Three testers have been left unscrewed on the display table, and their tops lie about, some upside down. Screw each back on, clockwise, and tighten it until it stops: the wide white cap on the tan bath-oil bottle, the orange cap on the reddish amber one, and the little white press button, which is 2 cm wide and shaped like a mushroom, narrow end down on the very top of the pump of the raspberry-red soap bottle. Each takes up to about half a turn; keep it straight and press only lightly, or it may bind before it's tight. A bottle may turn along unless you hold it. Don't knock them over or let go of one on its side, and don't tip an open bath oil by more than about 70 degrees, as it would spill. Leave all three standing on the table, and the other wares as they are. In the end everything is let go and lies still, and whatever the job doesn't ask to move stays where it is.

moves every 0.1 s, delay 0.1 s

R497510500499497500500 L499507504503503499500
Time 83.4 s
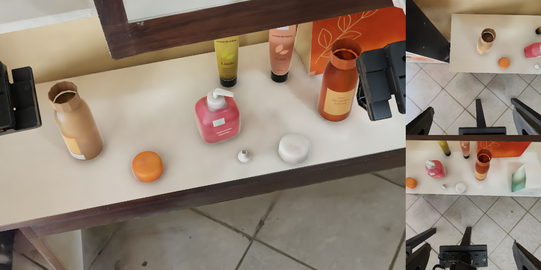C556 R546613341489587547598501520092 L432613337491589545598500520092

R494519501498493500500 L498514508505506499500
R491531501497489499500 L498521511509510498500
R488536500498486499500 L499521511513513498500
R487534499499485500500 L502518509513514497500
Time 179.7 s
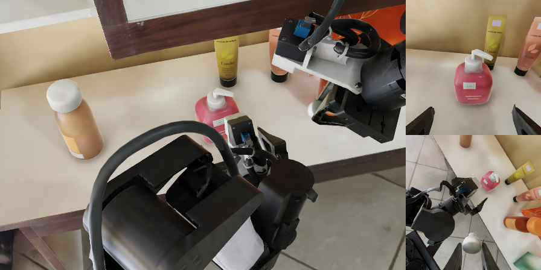C556 R525623343451581532535485592020 L497673369472520594596497529091

L494511520500503505500
L496506520502503503500
L495508520502503503500
L495508516500503504500
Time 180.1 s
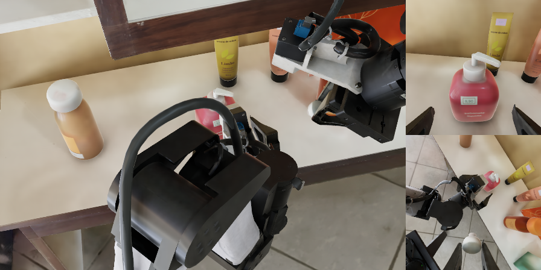C556 R525623343451581532535485592020 L495676376471516594596499529091

L498505510500503503500
L498503509500503502500
L497503510501502501500
L496504511
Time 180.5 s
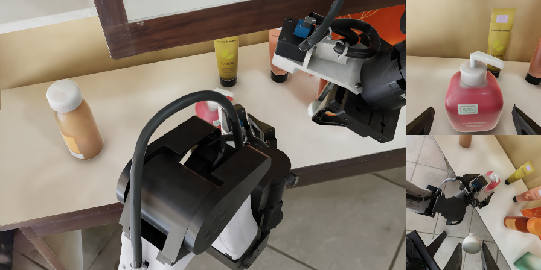C556 R525623343451581532535485592020 L494677379471515595596501529091

L496505511501502501500
L497504510502502501500
L497504509501502502500
L497504506
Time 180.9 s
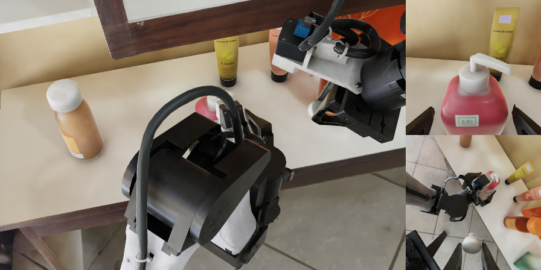C556 R525623343451581532535485592020 L493678381471513595596500530091

L498502504
L498501504
L499501503
L498501503
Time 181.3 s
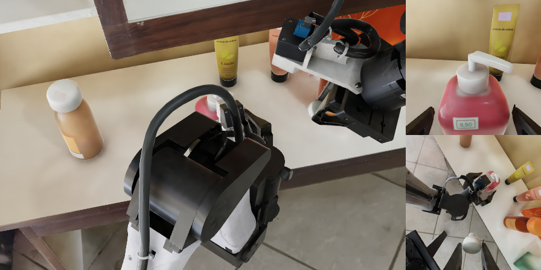C556 R525623343451581532535485592020 L493679382471512595596502529091

L498501503
L499501502
hold
hold
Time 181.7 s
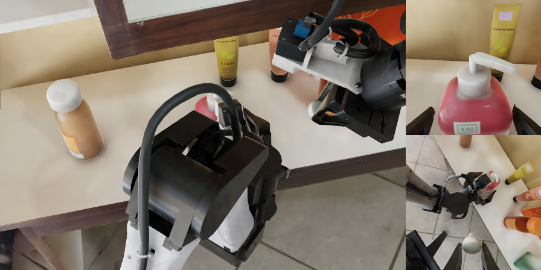C556 R525623343451581532535485592020 L492679383472512595596502528091

hold
hold
hold
hold
L499501500500500500460
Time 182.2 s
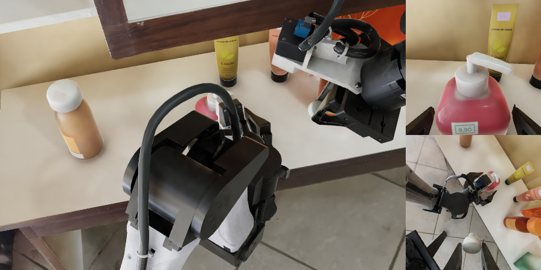C556 R525623343451581532535485592020 L493679383472512595596502528091

L499501500500500500460
L499501499500500500460
L499501499500500500460
L499501499500500500460
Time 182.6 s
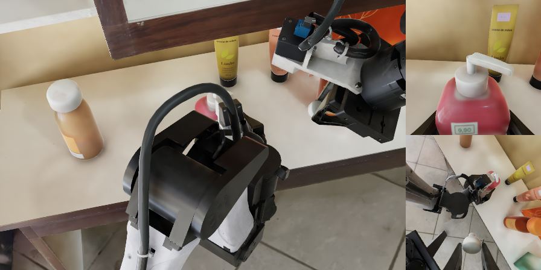C556 R525623343451581532535485592020 L493679383473512595596501527068

L499501499499500500460
L499488499
L499475499
L499475499
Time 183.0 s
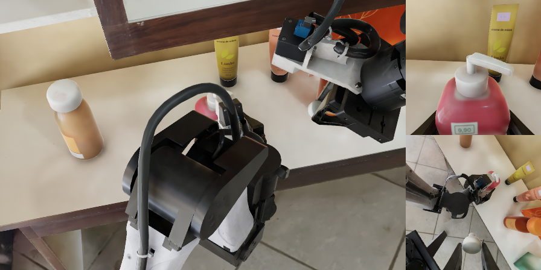C556 R525623343451581532535485592020 L493679383473513595596503527068

L500477499503500498490
L500480500504500497490
L500482499504500497490
L500482499504500497490
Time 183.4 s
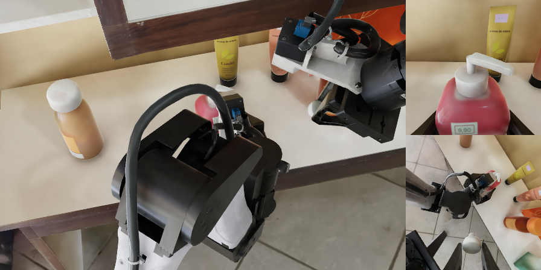C556 R525623343451581532535485592020 L493677383473515595596505526068

L500482500504499497490
L501483501504499497490
L500489500502499498490
L500496499
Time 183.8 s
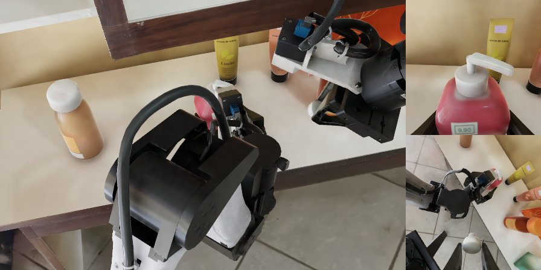C556 R525623343451581532535485592020 L493674383474513596596502526068

L500499499
hold
hold
hold
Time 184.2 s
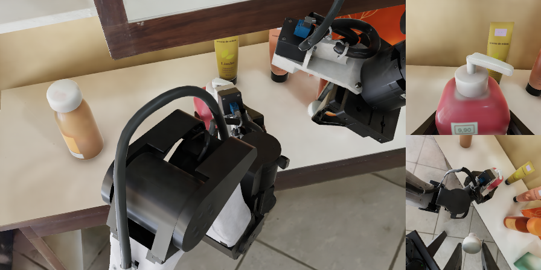C556 R525623343451581532535485592020 L493673383473513595596502527068

hold
hold
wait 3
R501503499498501499490 L505497494500504502490
R502506498496501499490 L509494488499507504490
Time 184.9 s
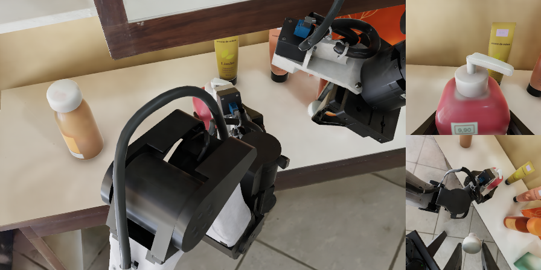C556 R525623343451581532535485592020 L492673383473513595596502527068

R504511497494502498490 L517490478497514508490
R506515496492503497490 L527486472497521510490
R507518494490504496490 L534487469498525512490
R509522493488505495490 L537490469498526514490
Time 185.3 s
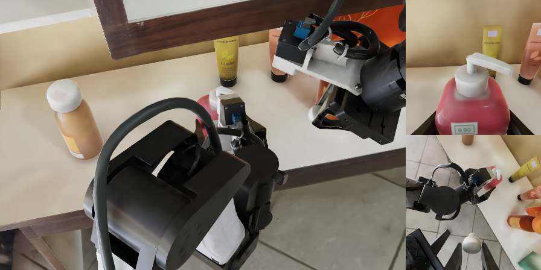C556 R525625343452583528536489593020 L495669375482514597598507517068

R508519494490505495490 L529497479498520512490
R508520494490505495490 L529499477499519512490
R508520493489505495490 L530499473500519512490
R507520493490504496490 L528499473500518511490
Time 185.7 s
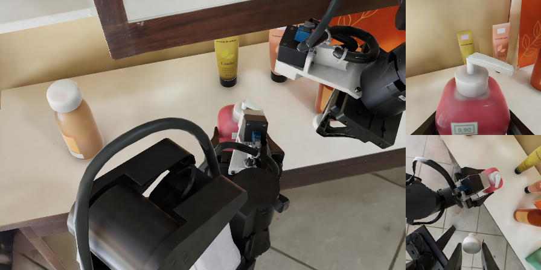C556 R527628342455586523538495592020 L502667366500515599598517498068

R508521493489504496490 L528496472501519511490
R509521492489505495490 L527495468501520511490
R508520493490504495490 L524496472501518510490
R507518493491504496490 L523496473502518510490
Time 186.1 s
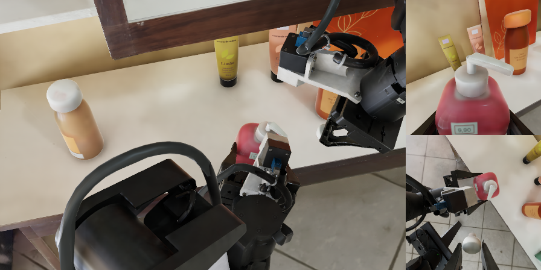C556 R528632341457589517541502591020 L509666356516515598595526481068

R507517493492503496490 L521499475502517510490
R506516493492503496490 L520499475501516510490
R506515494493503496490 L518499480501514508490
R504516495494503497490 L516500483502512507490
